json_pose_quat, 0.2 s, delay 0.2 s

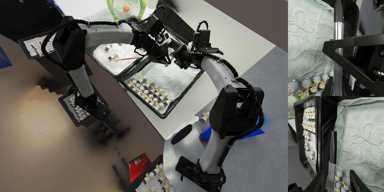R 422 55 148, 23 69 -69, -1 -71 -71, 43. L 366 63 165, 27 -67 -69, 2 -71 70, 15. Camera -84 -76 715, 37 23 -90, 53 -85 0
{"right": {"position": [0.422, 0.055, 0.148], "rotation": [0.380, -0.918, 0.052, -0.106], "gripper": 0.043}, "left": {"position": [0.366, 0.063, 0.165], "rotation": [0.373, 0.918, 0.060, 0.124], "gripper": 0.015}}

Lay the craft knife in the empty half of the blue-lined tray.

{"right": {"position": [0.427, 0.053, 0.149], "rotation": [0.374, -0.918, 0.058, -0.117], "gripper": 0.037}, "left": {"rotation": [0.373, 0.918, 0.060, 0.123], "gripper": 0.010}}
